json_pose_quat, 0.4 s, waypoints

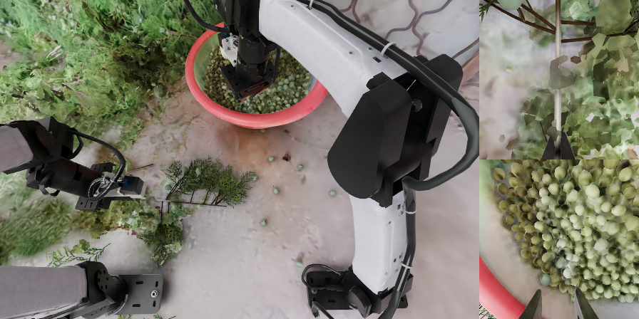R 412 -29 132, 13 6 -99, 48 -88 1, 27. L 201 253 24, -6 -42 -91, -99 11 2, 3. Camera 57 -3 571, 40 -2 -92, -2 -100 2
{"right": {"position": [0.412, -0.029, 0.132], "rotation": [0.012, -0.967, -0.245, -0.069], "gripper": 0.027}, "left": {"position": [0.201, 0.253, 0.024], "rotation": [0.166, 0.654, -0.725, 0.138], "gripper": 0.003}}

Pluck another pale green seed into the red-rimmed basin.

{"right": {"position": [0.352, 0.020, 0.170], "rotation": [0.024, -0.947, -0.310, -0.079]}, "left": {"gripper": 0.000}}
